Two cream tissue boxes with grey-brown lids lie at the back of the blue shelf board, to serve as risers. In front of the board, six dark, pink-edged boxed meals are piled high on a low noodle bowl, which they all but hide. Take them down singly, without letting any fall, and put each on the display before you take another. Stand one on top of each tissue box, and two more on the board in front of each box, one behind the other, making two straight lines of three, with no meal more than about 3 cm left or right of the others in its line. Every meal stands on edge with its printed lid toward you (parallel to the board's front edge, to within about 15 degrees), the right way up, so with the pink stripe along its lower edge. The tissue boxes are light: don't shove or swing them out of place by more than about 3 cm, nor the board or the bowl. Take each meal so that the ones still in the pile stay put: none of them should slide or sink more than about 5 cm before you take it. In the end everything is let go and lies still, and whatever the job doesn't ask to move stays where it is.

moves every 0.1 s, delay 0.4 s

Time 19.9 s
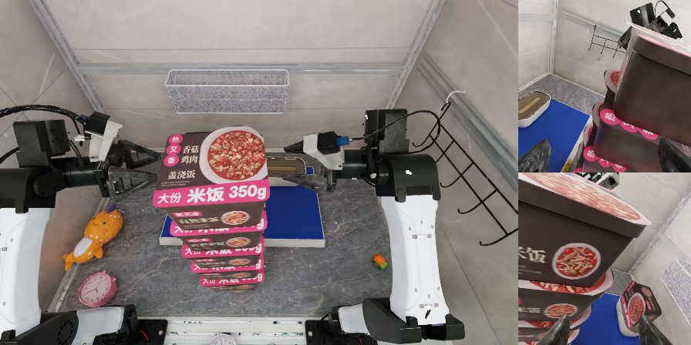C550 R512592332402516514507462592058 L450594334597514521524467409088

R496498490497495502500 L506488472501506498500
R496497489498495502500 L506488473501506498500
R496497490497495502500 L505489475502506498500
R496497490498495502500 L505489475502506498500
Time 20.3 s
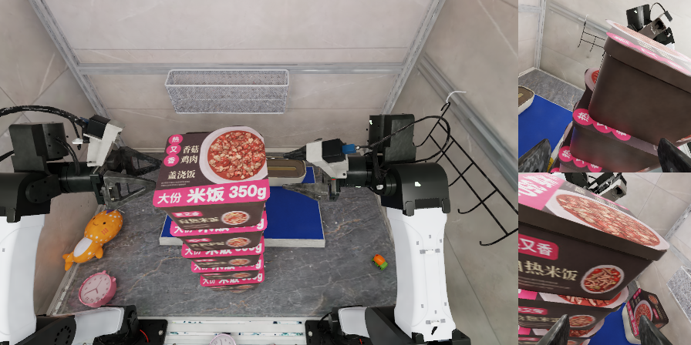C550 R512590326402515511505463593058 L452593328598514517521461410088

R496497490498495502500 L505489474502506498500
R497497492498495502500 L504489476503505498500
R497498494498496502500 L503490479504504498500
R497499497498496502500 L502490482505504498500
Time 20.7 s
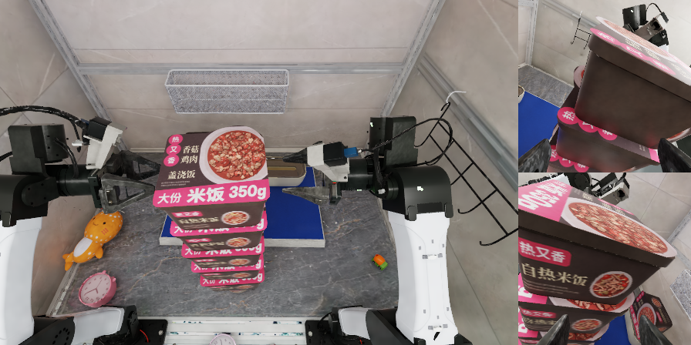C550 R511589324401514510504463593058 L453592325598514514518457412088

R497499498498497502500 L502491483506504498500
R497499499499497501500 L502491485506504498500
R497499501499497501500 L502492485506504498500
R498499502499497501500 L502493487506503499500
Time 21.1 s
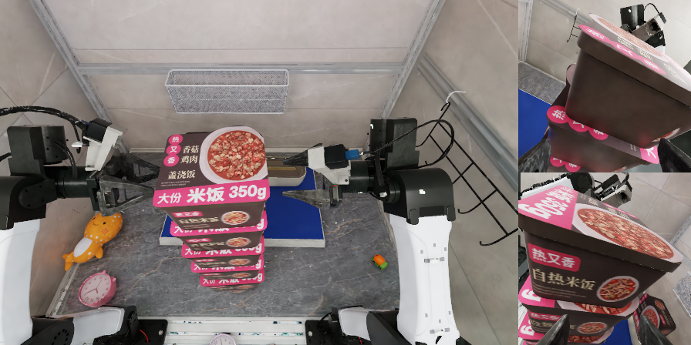C550 R511588322401514508503464593058 L454591323598514512517455412088

R499500502 L501494491505502499500
L501497497503501500500
hold
R500499498 L500500502
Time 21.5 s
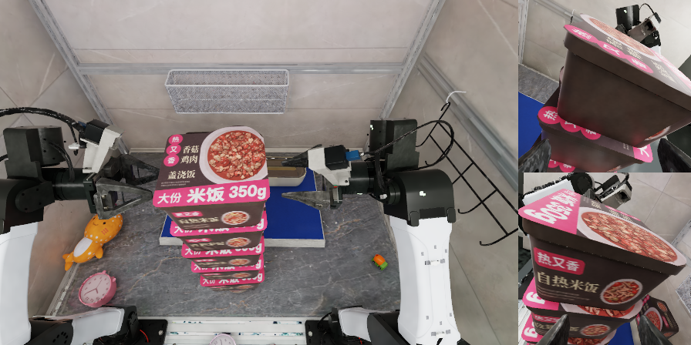C550 R510588321401513506501465594058 L454590320599512510514457411088

L500500503
L500501503
L500502502
hold
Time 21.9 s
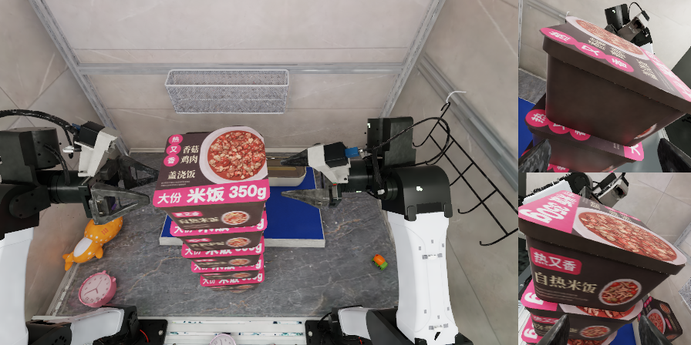C550 R510588322401512505500466594058 L454589318599511509513459410088

hold
hold
R491500500500498499500 L509502501499502501500
R482501499500496497500 L518502501499505503500
